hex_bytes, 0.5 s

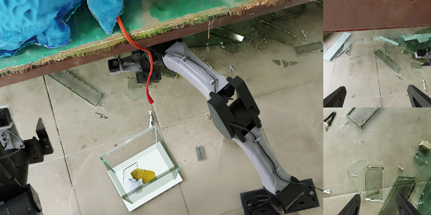R -68 1253 429, -36 93 -2, -16 -4 99, 54. L -316 963 202, -15 57 81, 98 -1 20, 92. Camera 1321, 0 97 25, 100 0 0

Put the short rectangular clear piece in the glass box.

7F37F681580C7FE7F1678800800800800800800000
